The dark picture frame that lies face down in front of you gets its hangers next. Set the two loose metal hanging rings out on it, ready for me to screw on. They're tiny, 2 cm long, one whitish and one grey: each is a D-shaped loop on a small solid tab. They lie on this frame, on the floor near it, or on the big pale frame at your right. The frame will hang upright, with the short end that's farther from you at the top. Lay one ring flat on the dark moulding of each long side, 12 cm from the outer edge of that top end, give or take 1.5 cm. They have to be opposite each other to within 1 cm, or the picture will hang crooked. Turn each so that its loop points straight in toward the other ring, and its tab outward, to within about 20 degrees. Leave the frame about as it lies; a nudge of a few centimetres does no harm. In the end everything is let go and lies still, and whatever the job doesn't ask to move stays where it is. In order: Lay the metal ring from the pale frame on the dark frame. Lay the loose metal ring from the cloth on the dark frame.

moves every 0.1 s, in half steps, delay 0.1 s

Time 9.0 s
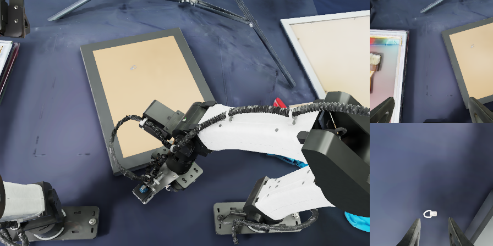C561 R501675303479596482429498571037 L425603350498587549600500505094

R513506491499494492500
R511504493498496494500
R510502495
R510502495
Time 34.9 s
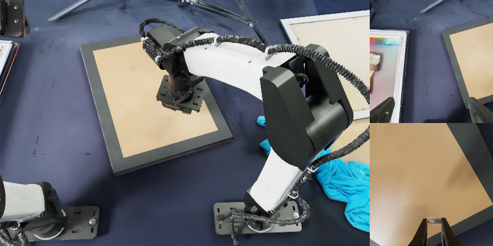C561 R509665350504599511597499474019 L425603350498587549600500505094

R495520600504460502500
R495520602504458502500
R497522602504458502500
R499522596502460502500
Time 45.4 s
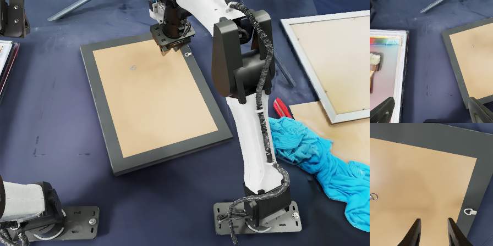C561 R499666397492599511586501550035 L425603350498587549600500505094

R422476470514476507500
R421482476515476509500
R425480483517478509500
R442474492515482509500
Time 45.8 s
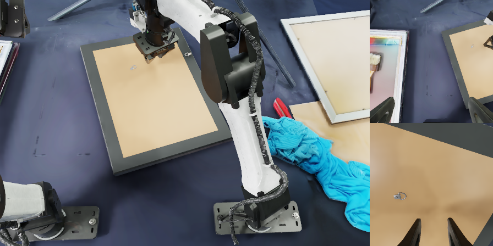C561 R488668391490599511581502559035 L425603350498587549600500505094

R454480497515484509500
R464488499513486509500
R466494498513486509500
R464492495512486507500
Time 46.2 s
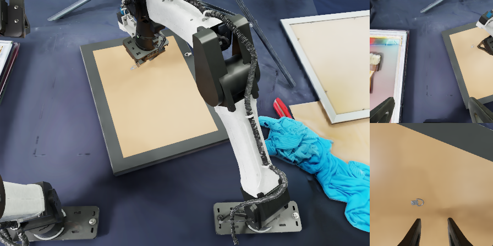C561 R482670389488598513577502563035 L425603350498587549600500505094

R464488497512488507500
R466486500513488509500
R470490502512488507500
R474494500510490507500
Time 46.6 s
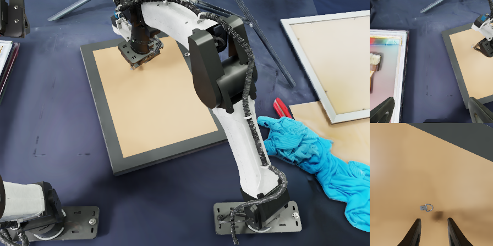C561 R479671388486598514575502566035 L425603350498587549600500505094

R474492500510490507500
R476494498510490507500
R480494499508490505500
R484492499508492505500
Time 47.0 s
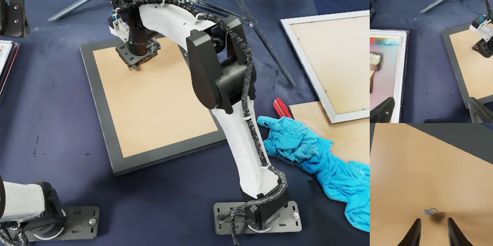C561 R477672388485598515574502567035 L425603350498587549600500505094

R486488501508492505500
R486488501508494505500
R486488499508494505500
R488486499506494504500
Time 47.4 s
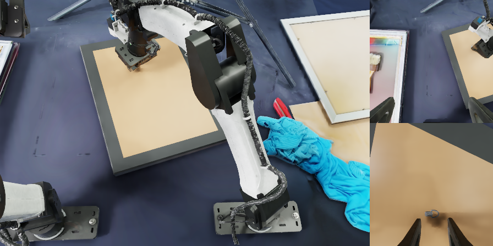C561 R477673388484598515573501568035 L425603350498587549600500505094

R492482501506496504500
R494476506506498504500
R498480506
R500486504
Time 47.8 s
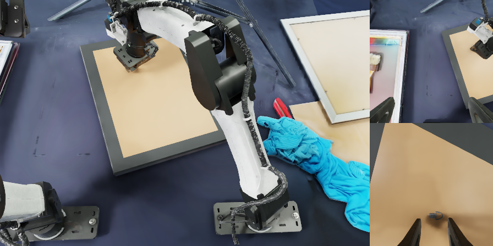C561 R475672387483597516571501570035 L425603350498587549600500505094

R500494502
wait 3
R504502502
R506504502
R506508502
R506514502
R506516502
R506520502
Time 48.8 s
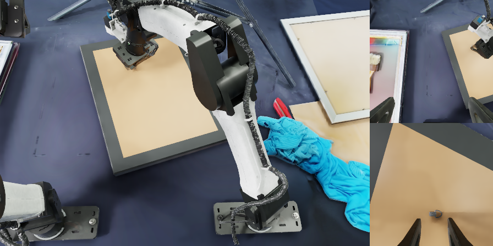C561 R475671388482597517571501570035 L425603350498587549600500505094

R508520503
R508522503
R506524502
R506526500
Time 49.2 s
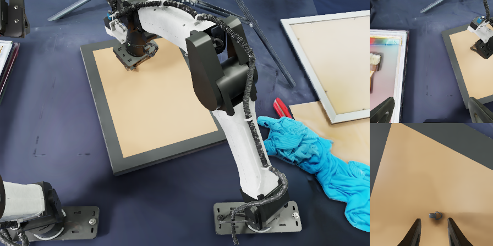C561 R475672388481597518571501570035 L425603350498587549600500505094

R506524500
R508522501
R508518503
R508518503
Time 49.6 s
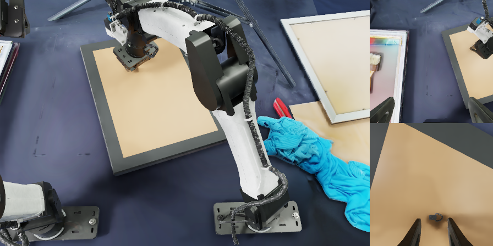C561 R475673388481597518571501570035 L425603350498587549600500505094

R506518500
R506518500
R506516498
R504516498
R502514498
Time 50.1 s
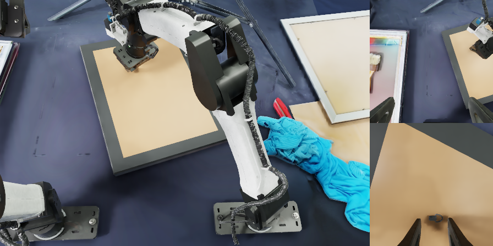C561 R475673388481597518571501570035 L425603350498587549600500505094

R502512500
R502510500
R502510498
R502510498
R502510498
R502510498
R502510498
R502510498
R500506498
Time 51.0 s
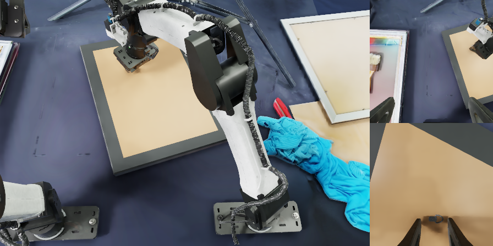C561 R475674388481597517571501570035 L425603350498587549600500505094

R500504500
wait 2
R500502500500500500495
R500502500500500500495
R500502500500500498492
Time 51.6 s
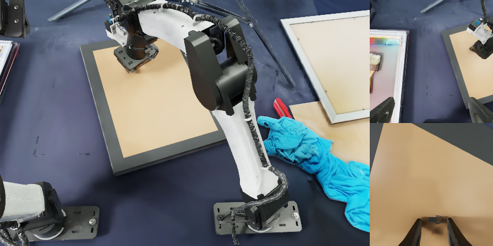C561 R475674388482597517571501570033 L425603350498587549600500505094

R500502498500500498492
R500502498500500500492
R502502500500500500492
R504502500500500498492
